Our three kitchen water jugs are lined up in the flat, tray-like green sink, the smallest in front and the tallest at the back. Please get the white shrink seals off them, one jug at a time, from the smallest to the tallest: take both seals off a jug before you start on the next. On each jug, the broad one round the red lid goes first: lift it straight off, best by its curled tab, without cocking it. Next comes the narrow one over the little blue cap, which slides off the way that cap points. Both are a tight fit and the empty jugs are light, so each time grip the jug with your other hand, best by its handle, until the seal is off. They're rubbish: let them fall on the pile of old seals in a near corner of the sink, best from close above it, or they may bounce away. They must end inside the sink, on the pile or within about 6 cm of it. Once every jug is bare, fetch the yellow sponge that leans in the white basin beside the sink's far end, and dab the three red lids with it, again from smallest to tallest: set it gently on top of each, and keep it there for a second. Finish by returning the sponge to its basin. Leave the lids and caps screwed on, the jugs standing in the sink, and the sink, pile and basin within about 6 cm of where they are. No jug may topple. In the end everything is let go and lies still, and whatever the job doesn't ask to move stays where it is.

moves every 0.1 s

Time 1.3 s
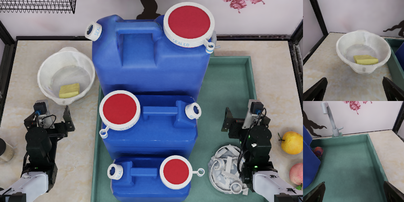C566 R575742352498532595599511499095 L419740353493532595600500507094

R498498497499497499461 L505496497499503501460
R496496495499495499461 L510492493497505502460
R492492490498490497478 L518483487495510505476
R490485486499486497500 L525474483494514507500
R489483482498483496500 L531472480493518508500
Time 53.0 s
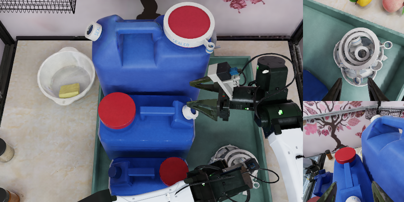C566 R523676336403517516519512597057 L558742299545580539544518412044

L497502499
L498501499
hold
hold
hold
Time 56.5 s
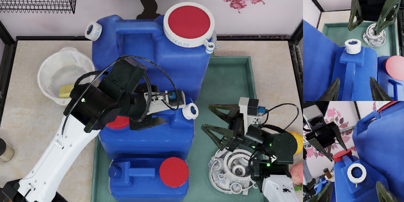C566 R536693328410484540533532589071 L509688326564575515503516401052

R501507503500505506500 L499500506500509496500
R501507503499505506500 L497500508500507496500
R501504502500505505500 L498500507500506496500
R501504502500504505500 L499497504500506496500
R501505503499504505500 L500496502500506496500
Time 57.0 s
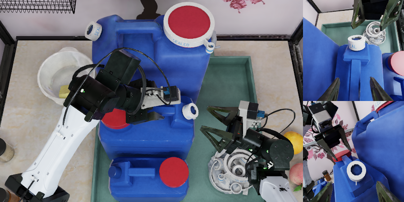C566 R536695327411481541534533588071 L507690330565575511499515401052

R501505503498504504500 L500497502500505496500
R501505502498504504500 L500497502500505496500
R502504502499504504500 L500495502500504496500
R502504502499504504500 L501496500500504497500
R502503503499503503500 L502495499500503497500
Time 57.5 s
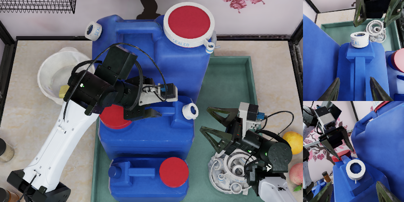C566 R536696327412479543534534588071 L505692332566575508496515401052

R501503503498503503500 L503492497500503497500
R501503503498503503500 L503490496500502496500
R501503503498503503500 L503491496500502496500
R501503503498503502500 L502492496500502497500
R501502502 L501493497500501497500
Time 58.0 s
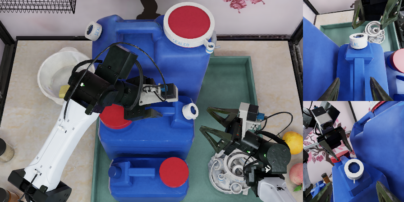C566 R536697328413478545536536586071 L506692332567574507494514401052

L501493498
L500495499
L500495499
L500496500
L500496500
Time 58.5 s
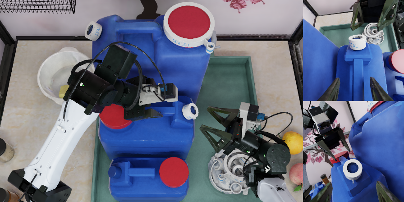C566 R536697328414478546536536586071 L506691332568573506494514401052

L500497500
L499498500
hold
L500498500
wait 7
R488498505 L501508498496500500500
R476495510 L503517496491500500500
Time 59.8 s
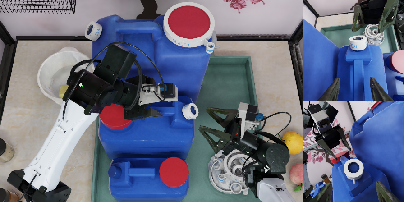C566 R535697328414478545536537586071 L506691332569573507494515401052

R470492515 L506525496487500500500
R473489522502503500500 L509528497486500500500
R482493524502505500500 L509524498489500500500
R488496522501505500500 L509524500490500501500
R497497517501505500500 L507520500492501501500
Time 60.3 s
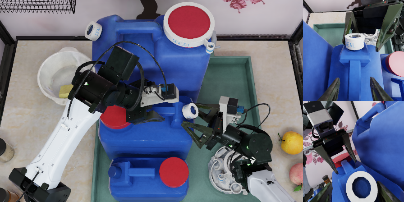C566 R523696331412478542532538587071 L507695330569572500495505400052

R502495512502504500500 L506516501494501501500
R503496509502503500460 L506516501494501501460
R503496508503503500460 L505517501494501502460
R502495507503503500460 L505517502494501502467
R501494505504501500460 L505517502495501502479
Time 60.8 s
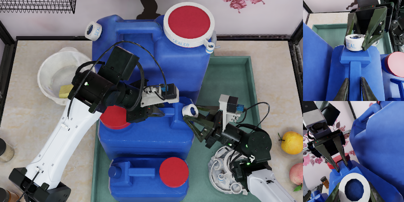C566 R524696332413479545535539585041 L508695330569572499495504400022

R501494505504501500460 L505517502495501502479
R501494505504501500460 L505516501495501502479
R503491504504501500490 L504516501495500502490
R504489503503501500490 L504516501495500502490
R507486502 L503516501495501502490
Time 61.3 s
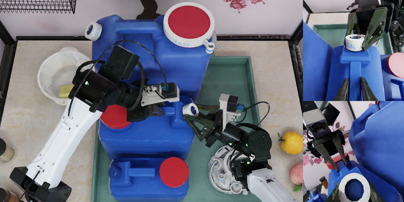C566 R524696333413479545535538585041 L508695330570572500495504400022

R509483501 L503516501495501502490
R512479501503500501490 L502516501495501502490
R514476500504501501490 L502516500495501502490
R513476499504502502490 L500516499496500503490
R513473499505502502490 L499516498496500504490
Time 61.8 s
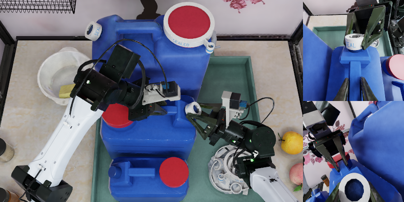C566 R526696334412482544534540585041 L509695331572570498494504400022

R513472499506502502490 L498516498496500505490
R513471498506502502490 L496516499496499505490
R512472498506502503490 L496516499496499505490
R509477497504501502490 L496515499496499505490
R507486497 L496516499496499505490
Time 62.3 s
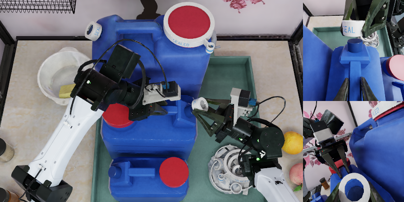C566 R529689334413478545536535586041 L510695331572569498494504400022

R507490498 L496515499496499505490
R505491497 L496516499496499505490
R503494497 L496515499496499505490
R502496497 L496516499496499505490
R502496497 L496516499496499505490
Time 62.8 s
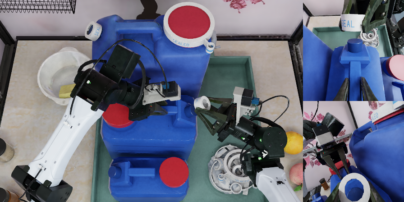C566 R531687334413478545536535587041 L510695331572569498494504400022

R502496497 L496516499496499505490
R502496497 L496515498496499505490
R502496498 L496516499496499505490
R501498498 L496515499496499505490
L496515499496499505490
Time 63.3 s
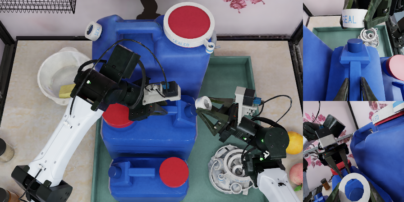C566 R531686333413478545535536587040 L510695331572569498494504400022

L496515498496499505490
L496515498496499505490
L496515499496499505490
L496515499496499505490
R505502498500502499490 L496515499496499505537
R510503496500503498490 L496515499496499505537
R516507492499504496490 L496513499497499505529
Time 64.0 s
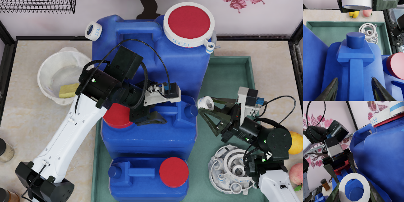C566 R533685333414478546536536586040 L509700331569572494494498400057

R519514490497505495490 L497496499
R520525489495506493490 L497488499504499500500
R519533490493507492490 L496488499504499500500
R517538492493507491490 L490474499503500497500
R515541493492507491490 L485460498503500493500
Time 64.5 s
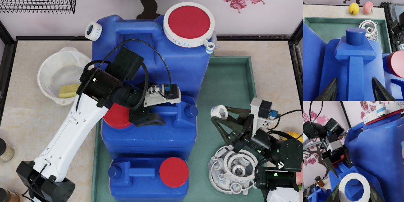C566 R541688328417484554547534582040 L508701331567574494495496400058

R514542495493507491490 L484450498503501489500
R513543495493507491490 L482450500501500484500
R512543495493507490490 L484452499499500480500
R510540496494506491490 L488458497498501480500
R513544495493508489490 L492450498499496478500
